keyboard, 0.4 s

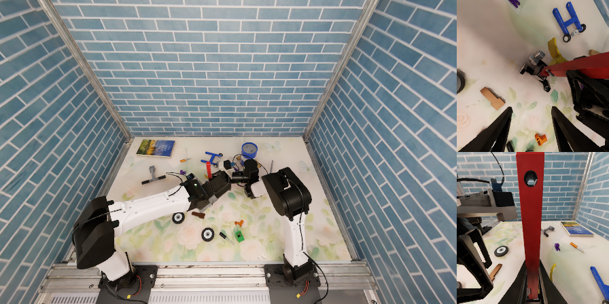R -70 675 408, -100 1 -2, -2 1 100, 16. L -79 696 327, -1 87 49, 76 -31 57, 58. Camera 801, 1 77 64, 100 -1 0

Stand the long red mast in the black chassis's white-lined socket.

R> z13
